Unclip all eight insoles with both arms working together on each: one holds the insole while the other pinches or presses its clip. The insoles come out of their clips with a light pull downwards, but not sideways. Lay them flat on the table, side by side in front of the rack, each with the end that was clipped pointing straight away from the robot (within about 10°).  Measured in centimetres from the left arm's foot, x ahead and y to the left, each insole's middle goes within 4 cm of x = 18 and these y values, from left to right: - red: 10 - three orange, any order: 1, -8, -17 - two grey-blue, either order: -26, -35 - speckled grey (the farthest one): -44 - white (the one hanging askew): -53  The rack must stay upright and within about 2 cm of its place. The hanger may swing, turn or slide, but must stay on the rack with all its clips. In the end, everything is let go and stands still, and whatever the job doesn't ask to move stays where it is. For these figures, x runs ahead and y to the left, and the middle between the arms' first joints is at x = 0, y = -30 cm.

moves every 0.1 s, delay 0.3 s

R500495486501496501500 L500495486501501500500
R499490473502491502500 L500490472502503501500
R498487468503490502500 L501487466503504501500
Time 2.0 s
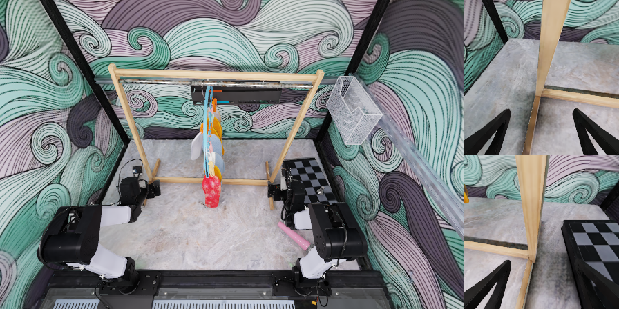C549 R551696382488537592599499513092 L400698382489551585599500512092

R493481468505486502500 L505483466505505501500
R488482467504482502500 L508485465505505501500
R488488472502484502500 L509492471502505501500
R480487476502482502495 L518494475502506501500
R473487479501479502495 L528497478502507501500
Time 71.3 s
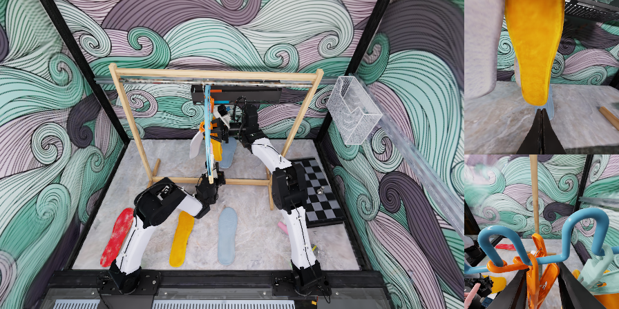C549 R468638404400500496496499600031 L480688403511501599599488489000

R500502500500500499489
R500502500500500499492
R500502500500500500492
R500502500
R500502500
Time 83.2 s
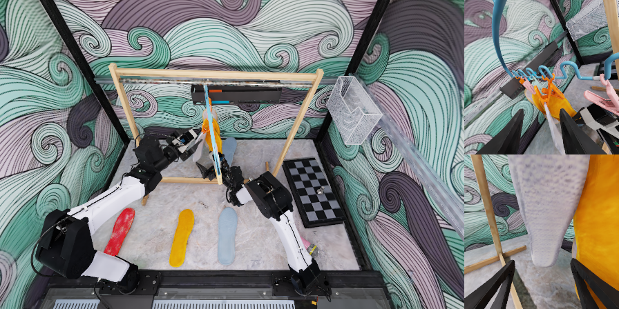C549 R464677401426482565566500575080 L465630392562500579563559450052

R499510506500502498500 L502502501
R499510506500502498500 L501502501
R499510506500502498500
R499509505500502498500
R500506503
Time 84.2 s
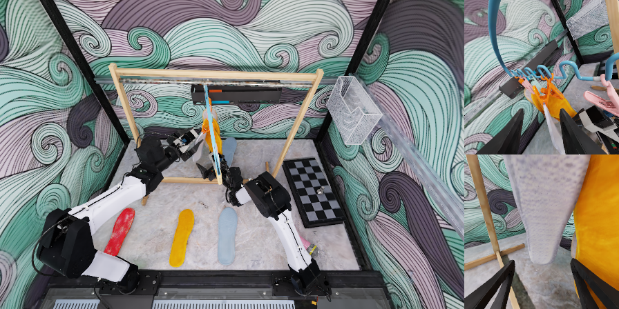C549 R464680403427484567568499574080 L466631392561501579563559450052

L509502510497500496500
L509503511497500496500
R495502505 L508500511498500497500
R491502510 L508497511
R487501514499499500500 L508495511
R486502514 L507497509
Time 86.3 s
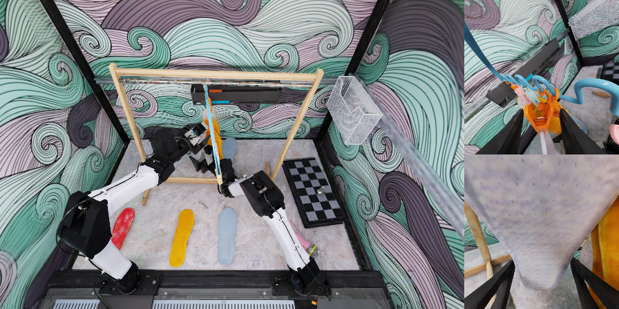C549 R455678412427484566567499574080 L474632402561502579565555448052

R499501500499500501495
R500501500500500501492
R500501500500500500492
R501500500500500500492
R500499500500500501492
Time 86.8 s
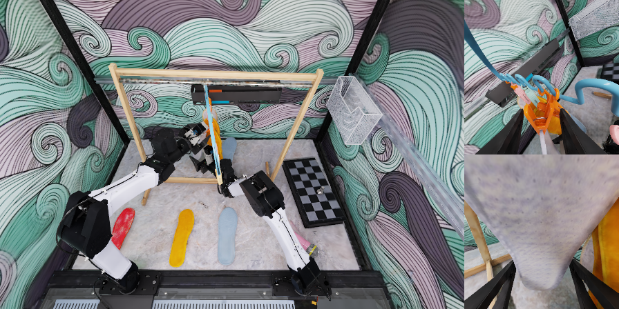C549 R455679412427484566567499574074 L474632402561502579565555448052

R500499500500500501492
R501499500500500501492
R501499500500500501495
R501499500500500501495 L500499500501500500492
R501499500500500501506 L500499500501500500492
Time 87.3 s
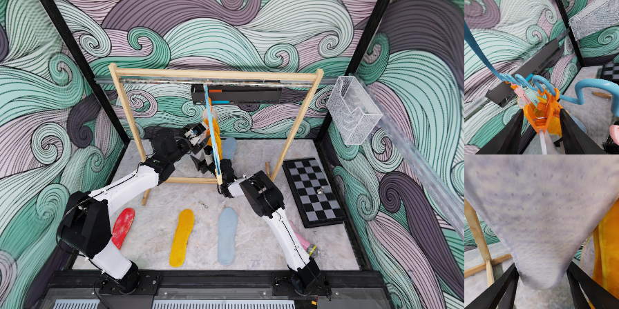C549 R455679412427484566567499574064 L474632402561502579565555448052

L500499500500500500484
L500500500500500500484
L500500500500500500484
L500501500500500500484
L500501499500500500484
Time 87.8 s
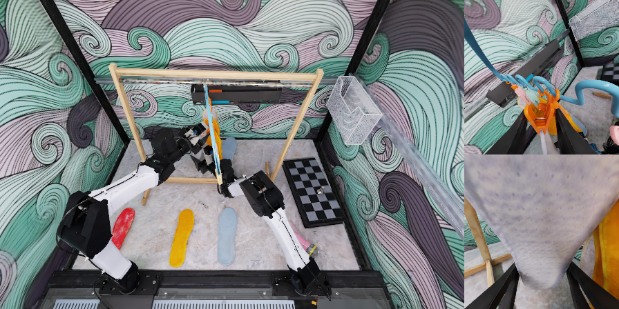C549 R455679412427484566567499574063 L474632402561502579565555448036

L500500499500500500486
R500498500 L501502498498501499488
R500497500 L503505497496502498491
R500495499 L502509497495502499493
R500495499 L501508498496501500493
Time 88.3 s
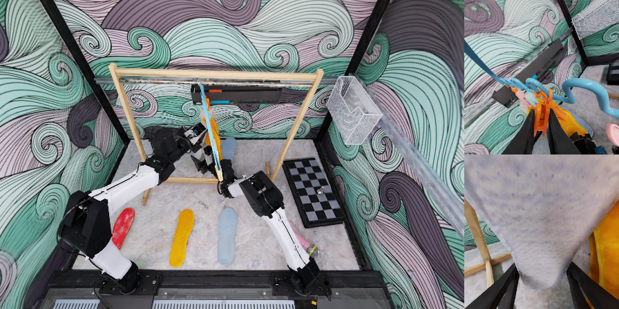C549 R455680412427484567568499574063 L473630402560499580566558452017

R500495499 L501508498496501500493
R500495499 L501508498496501500490
R500495499 L500508498496501500490
R500495499 L500508498496501500490
R500495499 L500507498497501500490
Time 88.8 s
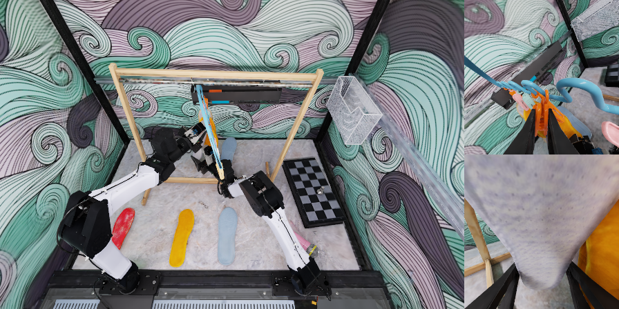C549 R455680412427485567568499574063 L474630402560499580566557451016

R500496499 L500504498
R500496499 L500502498
R500496499 L500502498
R500497500 L500501498
R500497500 L500501498
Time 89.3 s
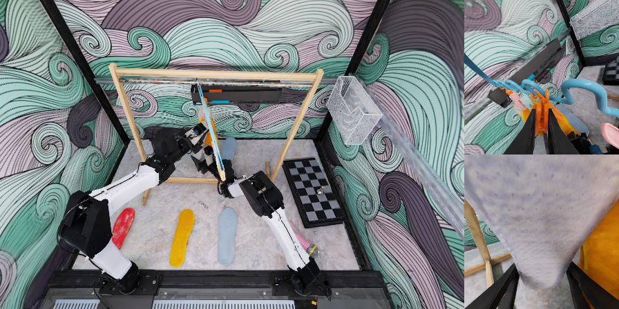C549 R455680412427484567568499574063 L474632402560502580565556449016

R500497500 L500501498
R500497500 L500501498
R500497500 L500500498
R500497500 L500500498
R500497500 L500500498
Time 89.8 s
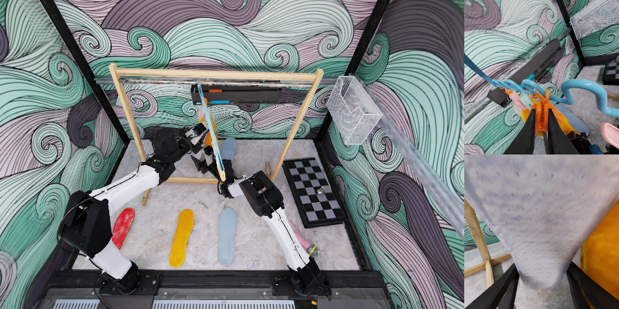C549 R455680412427484567568499574063 L474632402560502580565556449016

R500497500 L499500498
R500497500 L500500498
R499505501 L500500498
R498513502 L500500498
R502513496497501499500 L499500498
R506514489494502497500
R514512477489503495500
R520499468487504494500 L500500498
R518482473490504497500 L500500498
R520480474491505497500
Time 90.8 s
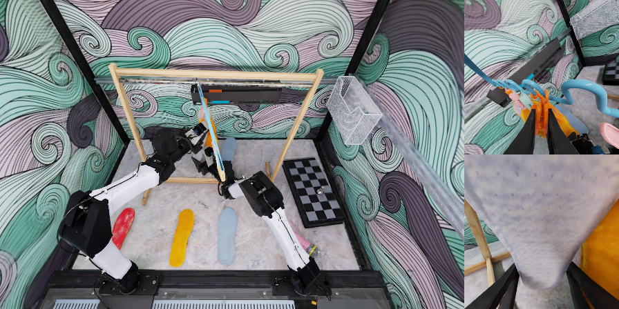C549 R456683410427487567568500573063 L474632402560502580566556449016

R524496474487507495500
R524514474485506493500
R525523473483506492500 L499497497500500499522
R526526473483506492500 L499494496501500499522
R529529471482507491500 L498490496502501499516
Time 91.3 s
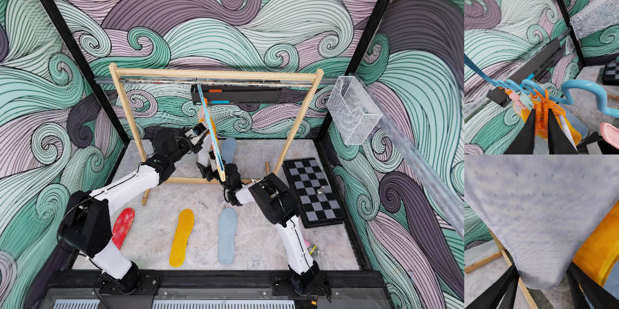C549 R464677398430499571571506570063 L474632402560502580566555449016

R530526470482507491500 L498488495502501499511
R530526468481507491500 L498485493503501499511
R529526469482507491500 L498483491503501499506
R530527468481507491500 L498481491503500499506
R531528466479507490500 L498483492503500499506
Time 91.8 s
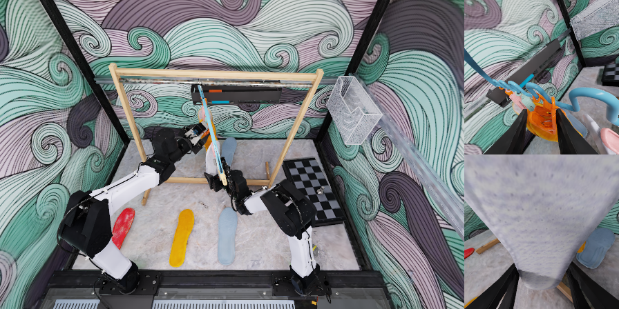C549 R474684387435519574576513564063 L474632402561502580566555449044

R529527469481506490500 L498486493
R530525466480507489500 L494488491
R531527463478507488500 L491487487
R528527466480506488500 L490487486
R531528464479506488500 L489487483
